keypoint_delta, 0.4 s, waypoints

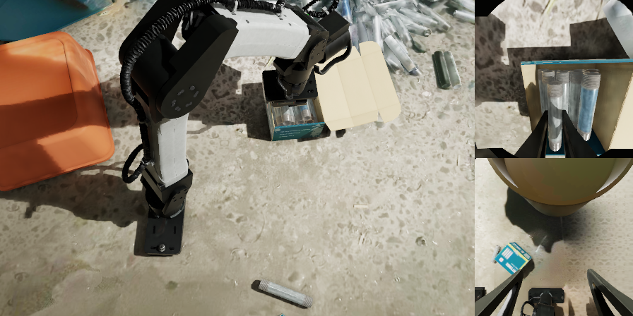R 124 442 -277, 44 90 -1, -2 0 -100, 94. L 101 693 450, -1 99 16, 100 0 9, 20. Camera 750, 0 91 42, 100 0 0

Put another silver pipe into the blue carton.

R500500500500500500500500500 L503499502482497513506496514
